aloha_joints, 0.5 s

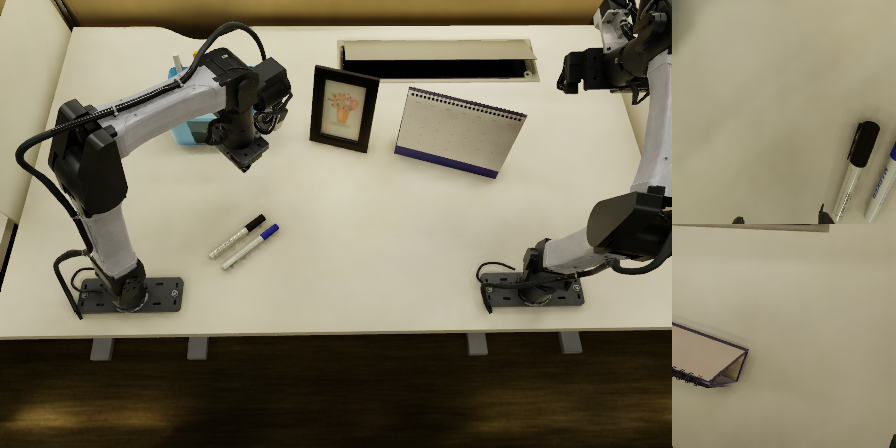R joints -12 78 99 -85 -5 -12, 277 -444 299, 46 -1 -89, 2 -100 2, 92. L joints -47 104 91 -82 -5 -3, 229 181 131, 2 12 -99, -69 -71 -10, 31. Camera -303 12 972, 42 -2 -91, -2 -100 1
[-0.824, 1.817, 1.587, -1.424, -0.091, -0.053, 0.34, -0.215, 1.361, 1.723, -1.475, -0.088, -0.214, 1.00]

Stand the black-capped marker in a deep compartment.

[-0.945, 1.920, 1.696, -1.535, 0.010, -0.092, 0.34, -0.215, 1.361, 1.723, -1.475, -0.088, -0.214, 1.00]
